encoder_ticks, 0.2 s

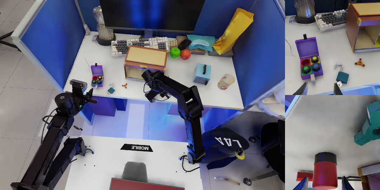R joints 35 122 92 -54 30 -97, 403 -142 37, 33 -38 -87, 76 65 0, 36. L joints -2 37 26 -9 11 5, 288 275 200, 92 -20 -34, -21 -98 1, 31. Camera -118 -21 908, 48 1 -88, 6 -100 2
2446,3439,3100,1431,2391,939,36,2031,2470,2345,1950,2170,2103,31

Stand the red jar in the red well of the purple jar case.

2446,3439,3095,1439,2386,939,32,2031,2470,2345,1950,2170,2103,31
